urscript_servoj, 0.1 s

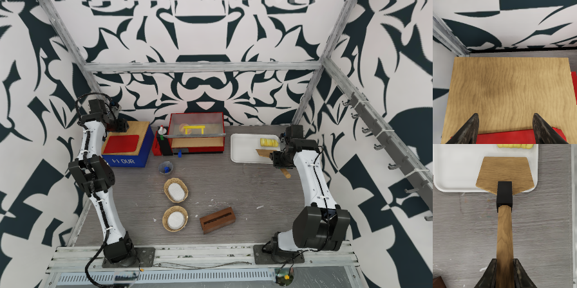R joints -8 83 79 -65 -2 -3, 322 -338 193, 36 -2 -93, -6 -100 0, 19. L joints 17 134 135 -53 12 15, 580 441 180, 63 -2 -77, -4 -100 -1, 59. Camera -120 -47 884, 63 -1 -78, -2 -100 0
servoj([-0.1319, 1.4470, 1.3761, -1.1308, -0.0394, -0.0546]) # right
rq_move(203) # right
servoj([0.2896, 2.3319, 2.3602, -0.9279, 0.2040, 0.2591]) # left
rq_move(92) # left

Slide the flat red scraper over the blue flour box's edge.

servoj([-0.1360, 1.4189, 1.3483, -1.1449, -0.0897, -0.0678]) # right
rq_move(255) # right
servoj([0.2894, 2.3319, 2.3602, -0.9279, 0.2040, 0.2581]) # left
rq_move(89) # left
